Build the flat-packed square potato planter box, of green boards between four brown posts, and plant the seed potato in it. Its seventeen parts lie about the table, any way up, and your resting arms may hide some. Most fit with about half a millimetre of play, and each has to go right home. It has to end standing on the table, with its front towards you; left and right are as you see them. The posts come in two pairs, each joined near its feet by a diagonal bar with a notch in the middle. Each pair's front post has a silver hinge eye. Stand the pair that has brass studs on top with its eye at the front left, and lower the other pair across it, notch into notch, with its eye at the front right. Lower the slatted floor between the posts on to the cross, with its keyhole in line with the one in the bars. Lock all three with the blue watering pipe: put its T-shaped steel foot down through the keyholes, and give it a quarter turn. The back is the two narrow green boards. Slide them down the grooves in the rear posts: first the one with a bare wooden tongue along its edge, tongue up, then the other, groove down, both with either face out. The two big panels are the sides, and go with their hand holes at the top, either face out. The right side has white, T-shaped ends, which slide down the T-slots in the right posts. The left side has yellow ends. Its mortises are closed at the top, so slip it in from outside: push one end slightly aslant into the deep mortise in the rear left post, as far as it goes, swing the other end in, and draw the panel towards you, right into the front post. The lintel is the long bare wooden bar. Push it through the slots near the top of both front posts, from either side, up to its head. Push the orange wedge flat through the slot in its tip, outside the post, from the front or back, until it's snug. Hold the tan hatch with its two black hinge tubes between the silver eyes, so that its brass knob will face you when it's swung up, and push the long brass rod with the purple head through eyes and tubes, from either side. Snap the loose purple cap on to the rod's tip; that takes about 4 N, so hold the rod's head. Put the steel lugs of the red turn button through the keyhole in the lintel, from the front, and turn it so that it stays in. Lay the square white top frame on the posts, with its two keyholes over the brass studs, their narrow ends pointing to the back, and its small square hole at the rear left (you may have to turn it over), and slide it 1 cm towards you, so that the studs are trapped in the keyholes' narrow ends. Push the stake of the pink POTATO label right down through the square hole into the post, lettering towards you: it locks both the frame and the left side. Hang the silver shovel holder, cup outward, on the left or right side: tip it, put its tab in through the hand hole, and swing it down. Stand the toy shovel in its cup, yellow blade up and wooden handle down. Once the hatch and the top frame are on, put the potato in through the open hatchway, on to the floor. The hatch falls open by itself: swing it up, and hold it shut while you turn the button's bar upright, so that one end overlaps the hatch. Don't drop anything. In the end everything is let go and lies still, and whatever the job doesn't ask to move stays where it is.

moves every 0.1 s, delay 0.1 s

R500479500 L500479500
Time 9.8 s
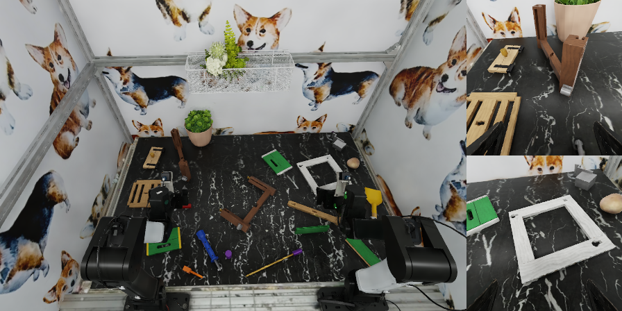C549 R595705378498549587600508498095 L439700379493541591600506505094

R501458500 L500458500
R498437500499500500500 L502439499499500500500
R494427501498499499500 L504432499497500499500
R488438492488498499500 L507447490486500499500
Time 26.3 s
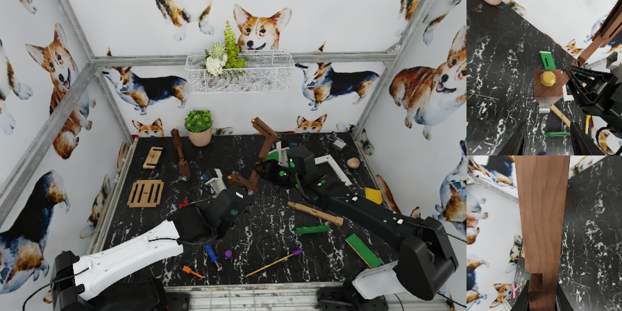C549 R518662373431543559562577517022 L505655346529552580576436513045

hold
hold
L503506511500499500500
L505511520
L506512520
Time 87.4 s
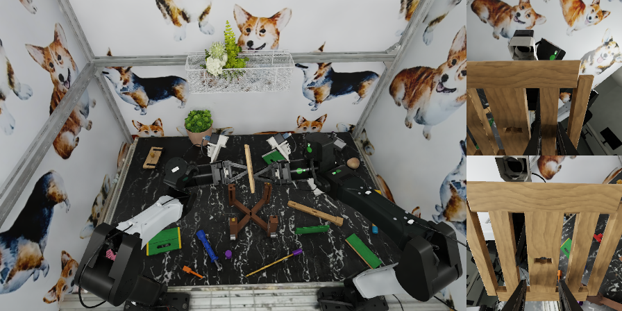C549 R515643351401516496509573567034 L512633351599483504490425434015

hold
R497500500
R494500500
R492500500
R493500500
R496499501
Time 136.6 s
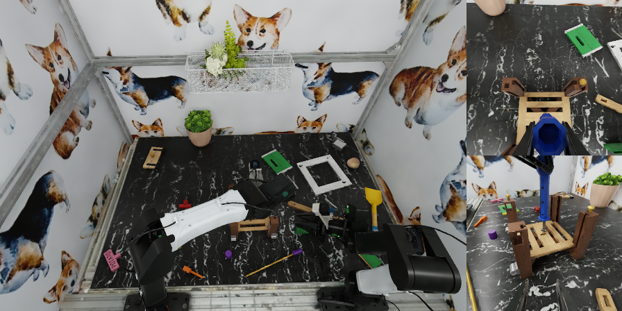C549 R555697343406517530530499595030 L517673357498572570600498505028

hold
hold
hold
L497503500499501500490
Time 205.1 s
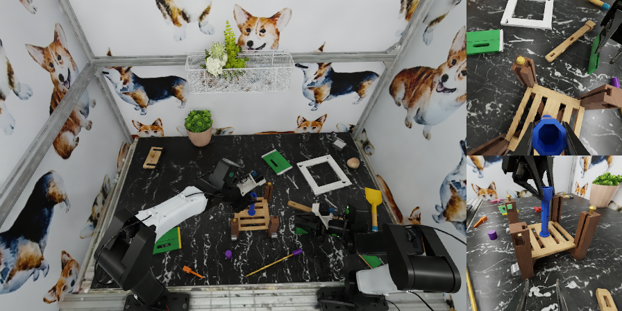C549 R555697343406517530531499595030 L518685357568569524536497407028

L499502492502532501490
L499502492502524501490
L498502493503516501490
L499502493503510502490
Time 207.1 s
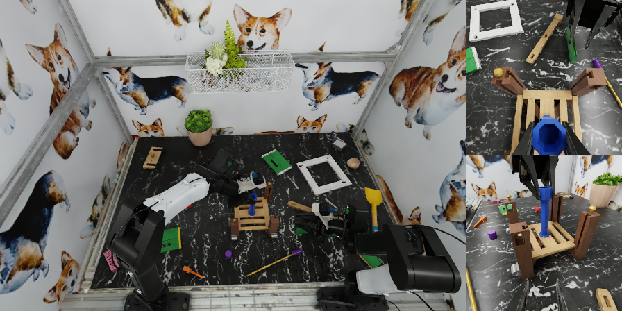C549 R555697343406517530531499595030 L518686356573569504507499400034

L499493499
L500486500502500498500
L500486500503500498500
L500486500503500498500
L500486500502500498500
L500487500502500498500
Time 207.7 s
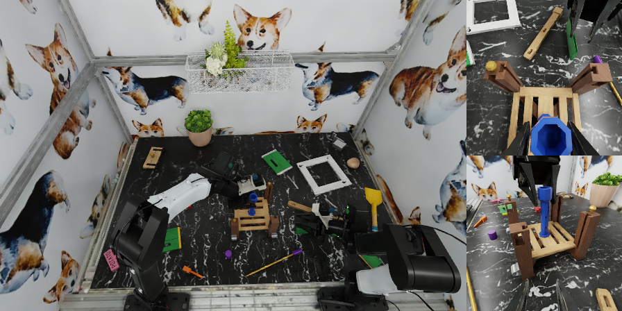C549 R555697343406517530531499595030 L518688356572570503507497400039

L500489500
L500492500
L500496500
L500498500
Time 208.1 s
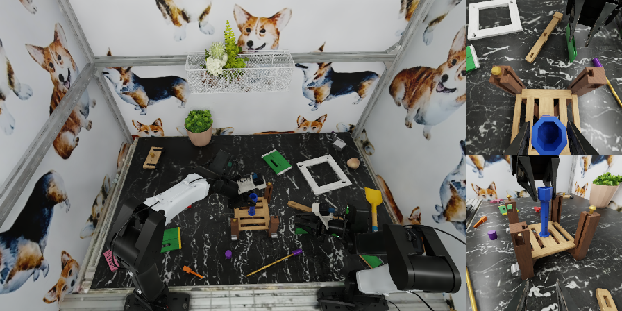C549 R555697343406517530531499595030 L518686356573569504507499400039

hold
hold
hold
R507501499497503496508 L492491500
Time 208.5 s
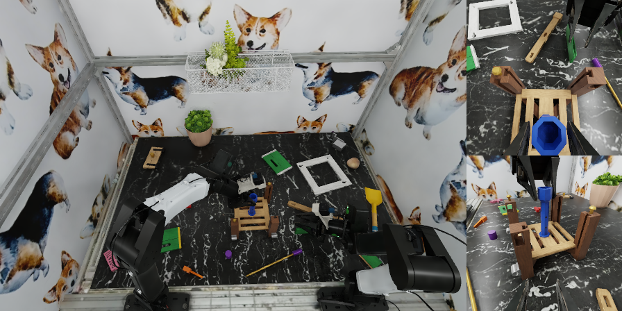C549 R555697343406517530531499595030 L518686356573569504507498400039

R513502498494505492508 L484484499
R520503498491507487510 L475475498
R523507496488508485506 L470469495
R518513491486506487500 L476476493501503500500
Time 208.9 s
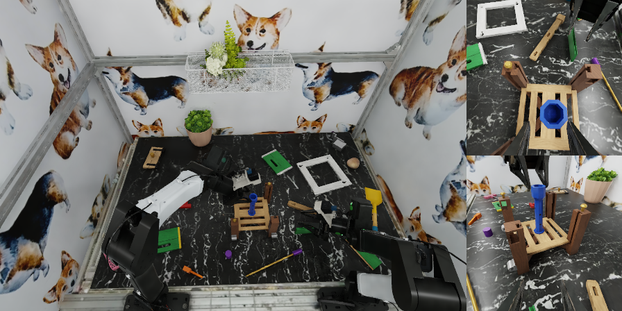C549 R559695344409524535536498593041 L512680357573568506510498401039

R520517485482506486505 L486489491499504501500
R523516485482507484505 L496501490498504501500
R529511488482509481508 L500507492498504501500
R530510487482509479506 L501507495498503501500
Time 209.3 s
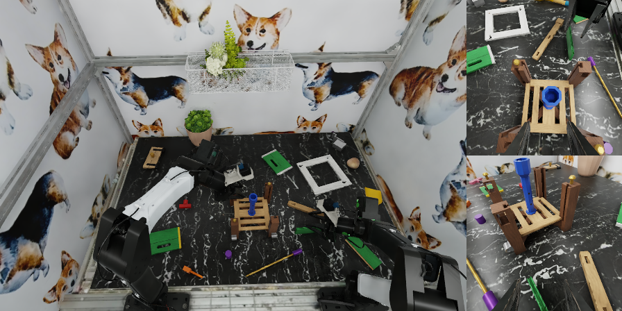C549 R566698343417541538544506589047 L507674357573568507509500400039

R531511485480509479509 L501506496
R532512484480509479506 L501506496
R533511484480510479508 L501505498
R533510485480510479505 L501505499
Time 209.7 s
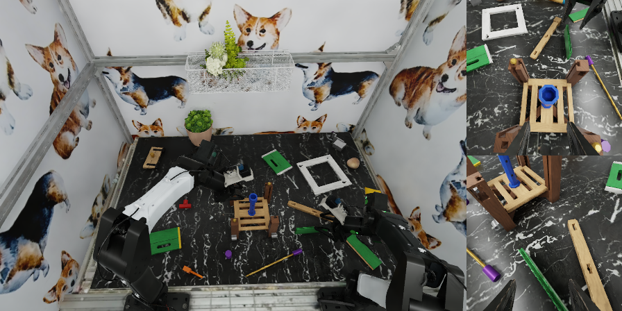C549 R576700342432563537555511583058 L507674356573568505508499400039

R534508486481510478507 L501505499
R535507487481511478500 L501505500
R535507487480512479500 L501504500
R536508487480513479500 L501503500
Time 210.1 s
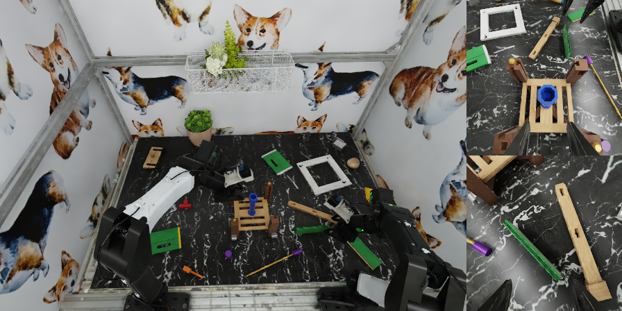C549 R585702339450581531564510576065 L507675356573568504507499400039

R536508487480513479500
R537508487480513479500
R535506488481513480500
R532504490483511481500
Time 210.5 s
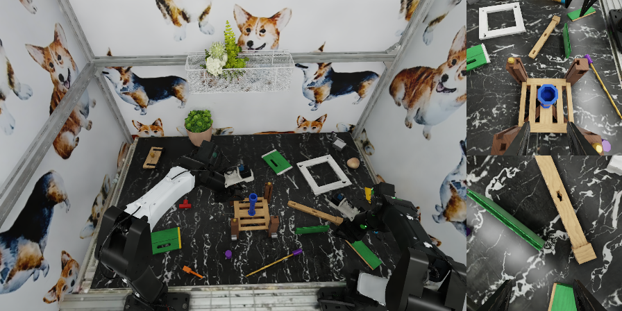C549 R595704337471594520575509566065 L507676356573569504507498400039

R526503490486510484500
R518501492490507489500
R515500493492506490500
R513499495493505491500
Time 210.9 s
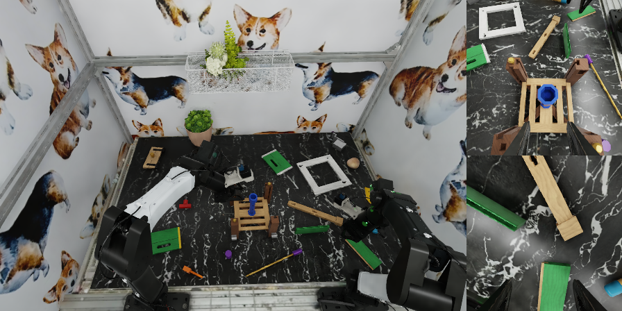C549 R602706336486598511581505559065 L507676356573569504507498400039

R513499496493504492500
R512499496493504492500
R512498496493504493500
R512498496494504493500
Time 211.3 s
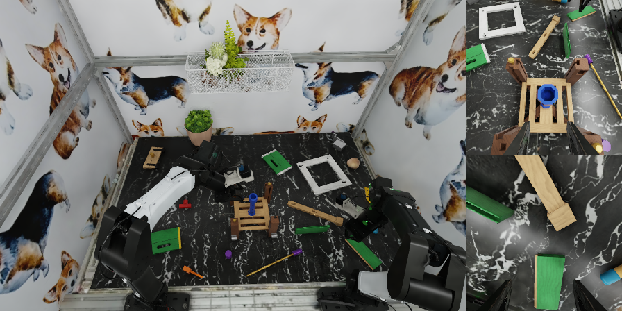C549 R606706335494600505583502555065 L507676356573569504507498400039

R509498496495503494500
R506498496496502495500
R504497497497501497500
R502497498498501498500
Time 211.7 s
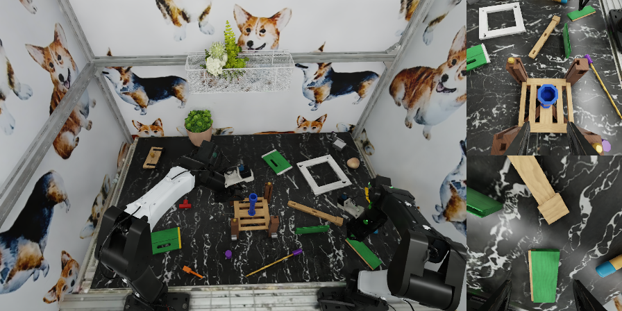C549 R608707334499600502585500553065 L507676356573569504507498400039

R501497499
R501497499
R501497499
R500498499
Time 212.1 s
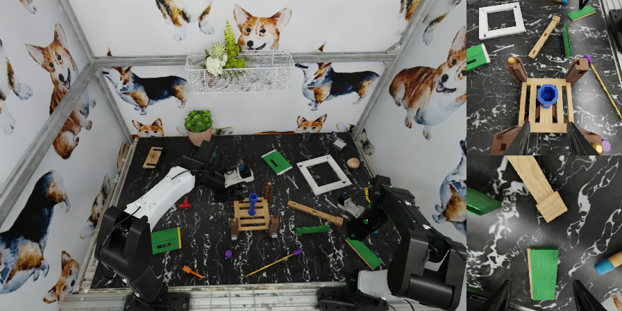C549 R608706334500600501585499553065 L507676356573569504507498400039

hold
hold
hold
hold
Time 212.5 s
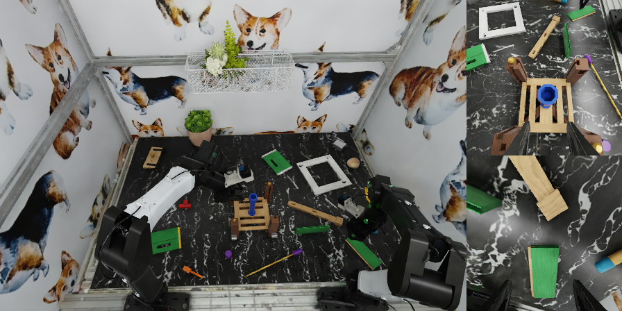C549 R608706334500600500585500553065 L507676356573569504507498400039

hold
R500511501
R501520501
R500523500
R500525500
R501522501
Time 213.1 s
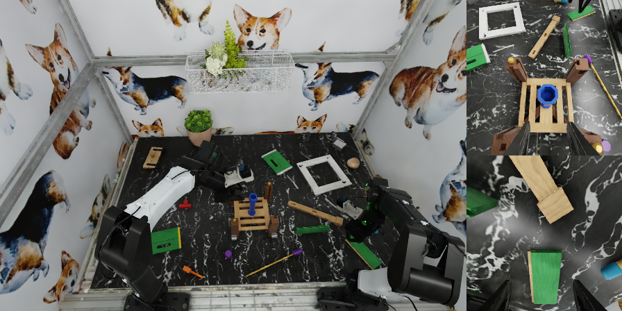C549 R608710334500600499585501553065 L507676356573569504507498400039

R501520502
R500518501
R501515501
R500514500
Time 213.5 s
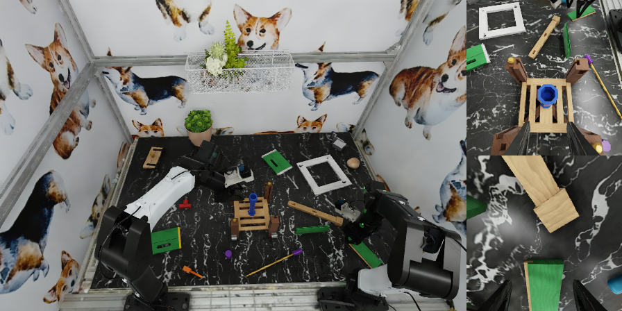C549 R608714334500600499585501553065 L507676356573569504507498400039

R500514499
R500515499
R499514498
R499510498
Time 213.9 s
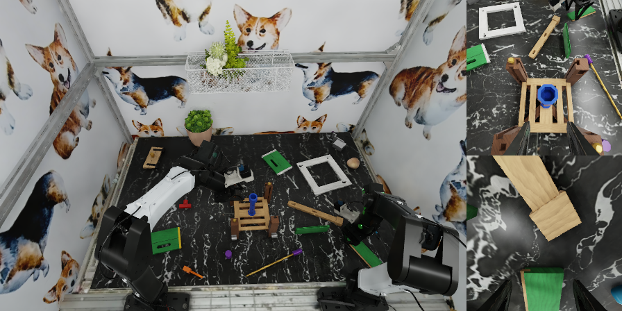C549 R609717334500600500585500553065 L507676356573569504507498400039

R499507498
R499506498
R499506497
R499506496
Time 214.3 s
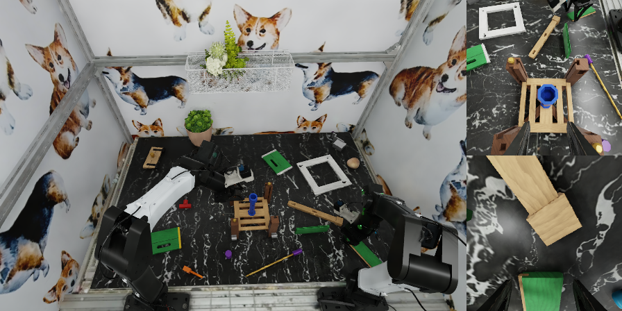C549 R609718335500600500585500553065 L507676356573569504507498400039

R499504496
R499502498
R500501500
hold
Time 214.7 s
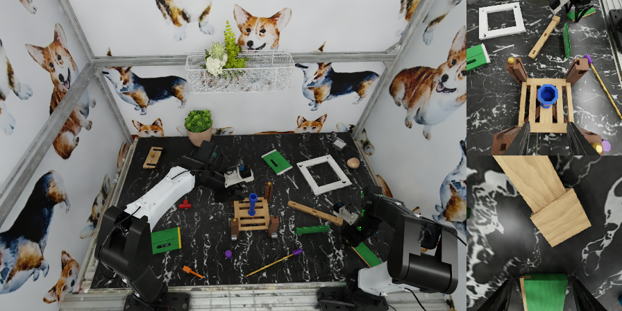C549 R608719334500600500585500553065 L507676356573569504507498400039

hold
R500500500499500500460
R500500499499500500460
R500496499499500500460
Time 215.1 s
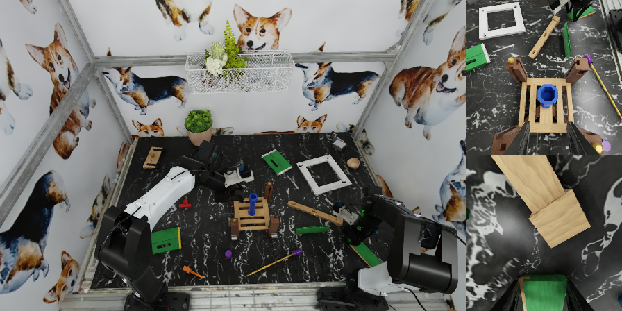C549 R609720334500600500585500553047 L507676356573569504507498400039

R500492499500500500460
R500478500500500500460
R500465500500500500460
R501466502
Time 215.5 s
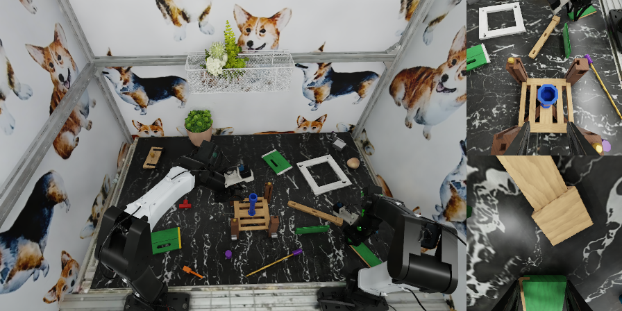C549 R608718334500600499585501553046 L507676356573569504507498400039

R500476501
R499489496
R499493496
R500493499
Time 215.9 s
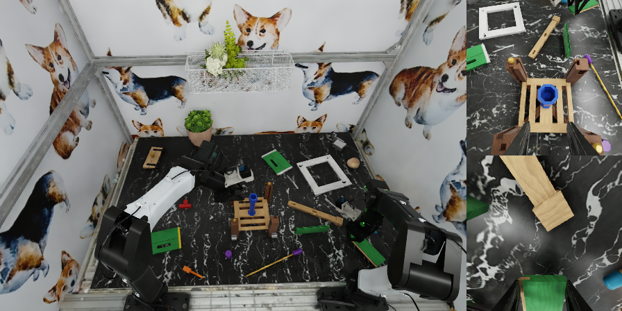C549 R609713334500600500585500553047 L507676356573569504507498400039

R501493501
R501493502
R501494503
R501496503
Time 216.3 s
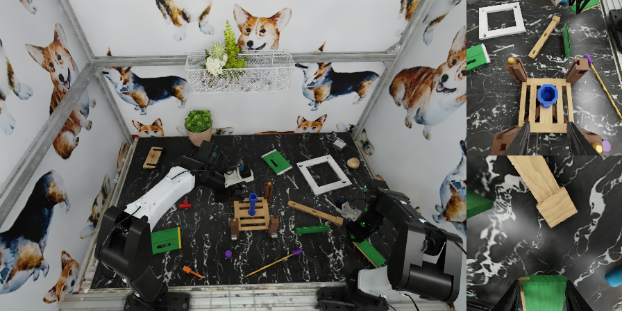C549 R608712334500600499585501553047 L507676356573569504507498400039

R501498502
hold
hold
hold
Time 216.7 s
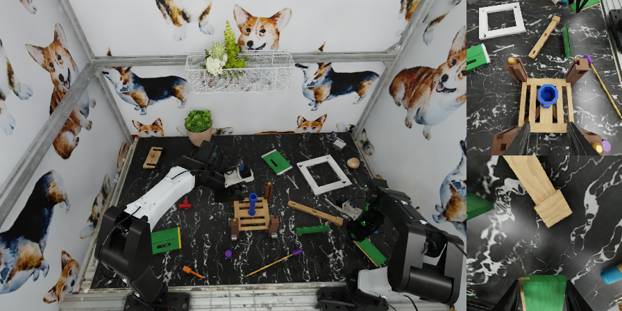C549 R609711334500600500585500553047 L507676356573569504507498400039

hold
R483485502502495506490 L482485497505502503500
R466469503504490511490 L465471495509504507500
R451454505506486516490 L451456489514506511500
R444449503506484519490 L443445484517507513500
R441452498504484521490 L446446474518510515494
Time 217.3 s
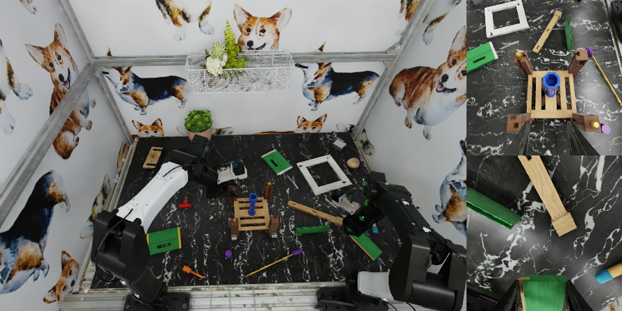C549 R601701338493600506580502560047 L499668357569572508505507400039

R440454495502484521490 L449455468517511518494
R445460494501485520490 L459470467514511518500
R451463495501487518490 L467479468511510517500
R456468496501489517490 L473483471510508516500
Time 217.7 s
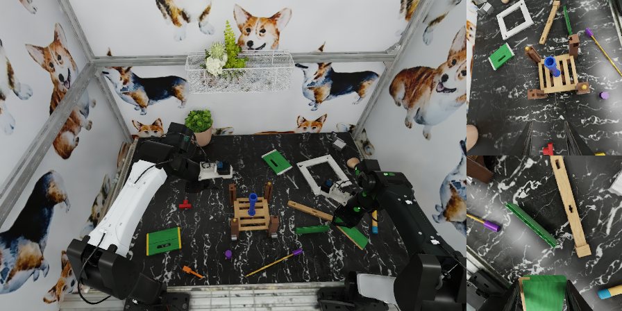C549 R585686339475596509567511573047 L487652351561577518494527404033

R468478495500492513490 L480488478507506512500
R468478497501492513490 L484488479508505511500
R466476498501491513490 L486488479509505511500
R460470501502489515490 L487485477511506512500
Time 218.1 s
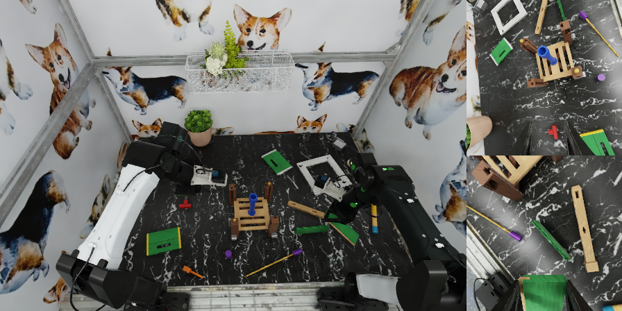C549 R576678338464593508559516579047 L482649347553582521485534407033

R469478501501492512490 L489486481509505509500
R469480501500493512490 L491488481510505510500
R466480500500492513490 L493491482510504511500
R460473502501490515490 L495491479512505512500
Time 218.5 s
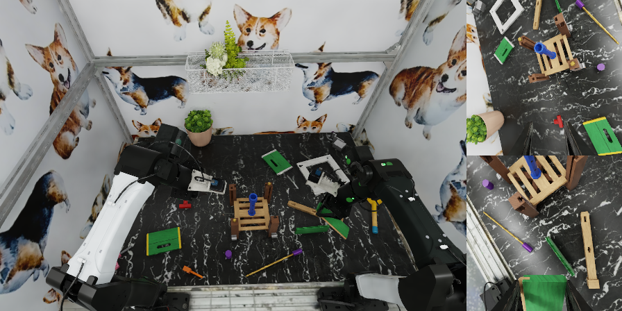C549 R567670339455589508549518585047 L481645342548584526477541412033

R469479502500493513490 L493492484509503509500
R468479502500493513490 L493493485510502509495
R465479502500492513490 L496496485510503511495
R459474503501489515490 L499497483512504512500
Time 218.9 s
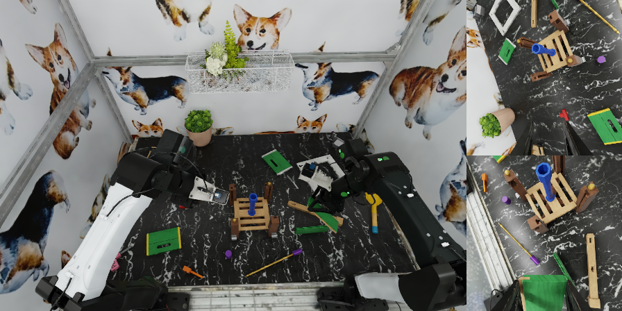C549 R558663340446584506540519590047 L482643338543584532468548418030

R457471504502489516490 L501498483513503512500
R456471505502489517490 L500500486514501512500
R457472505502489517490 L502500490514500511500
R455473506503488518490 L505501494515500512500
